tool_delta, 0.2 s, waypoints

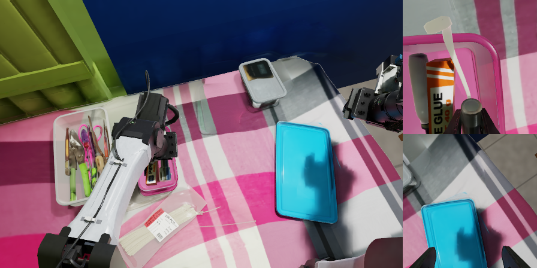R 383 540 295, 12 91 39, 95 1 -31, 70. L -106 684 252, 5 97 22, 99 -7 8, 21. Camera 757, 0 91 41, 100 0 0

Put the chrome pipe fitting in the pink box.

R500500500500500500501 L500500500500500500513
